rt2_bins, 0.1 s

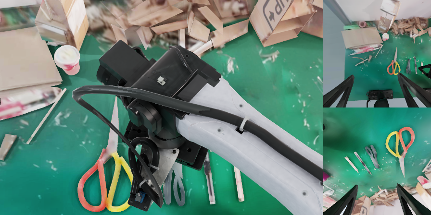R 232 -9 169, 1 0 -100, 43 90 0, 79. L 270 267 313, 49 -2 -87, -1 -100 1, 92. Camera 53 14 803, 36 -3 -93, -7 -100 0

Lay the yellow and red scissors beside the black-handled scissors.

1 128 128 128 128 128 128 32 128 128 128 128 128 128 0
